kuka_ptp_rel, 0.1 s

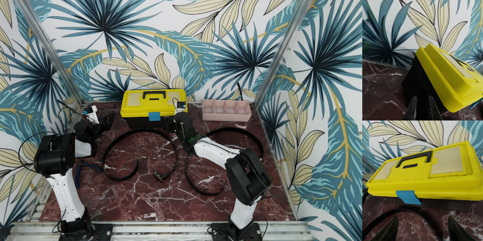R joints 34 102 66 14 9 24, 456 -27 197, 84 39 -37, 26 -90 -34, 64. L joints 9 122 54 67 36 -33, 526 287 135, 89 -45 -2, -37 -75 55, 14. Camera -106 -59 894, 62 -2 -79, -1 -100 2

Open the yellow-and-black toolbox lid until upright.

R: PTP_REL {A1 0.01, A2 -0.09, A3 0.04, A4 -0.20, A5 0.00, A6 0.01}
R: GRIP(64.0)
L: PTP_REL {A1 -0.67, A2 -1.09, A3 -2.39, A4 1.59, A5 -2.19, A6 -2.81}
L: GRIP(21.3)
